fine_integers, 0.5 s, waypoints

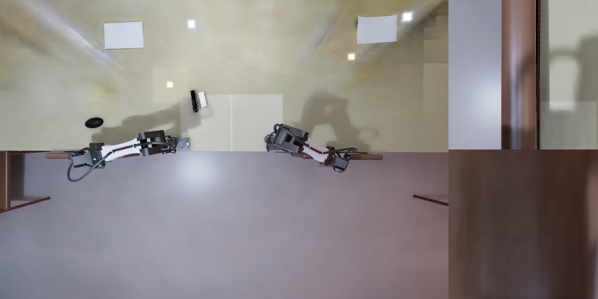R -65 -518 36, -1 -32 -95, -100 0 1, 31. L -58 647 176, 0 49 -87, 100 1 0, 75. Camera 6 0 1468, -3 1 -100, 0 -100 -1
-6526,-51838,3586,20429,-20408,3234,3083,-5799,64670,17563,-19241,-19457,-5035,7534

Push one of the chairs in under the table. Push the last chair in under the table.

-5447,-51995,3767,20475,-20537,4066,7038,-5822,64615,17515,-19177,-19452,-5024,7504
